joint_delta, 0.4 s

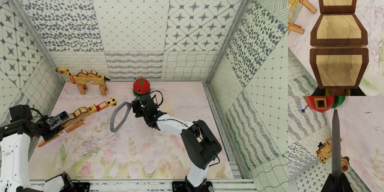R joints 36 100 61 14 -1 114, 420 -8 154, 72 54 -44, -57 10 -82, 16. L joints 27 60 62 -64 26 79, 248 347 204, 55 -21 -81, -75 -56 -37, 31. Camera -107 -68 869, 63 0 -77, -1 -100 0

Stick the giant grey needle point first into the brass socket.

R488511521542495497484 L500500500500500500469
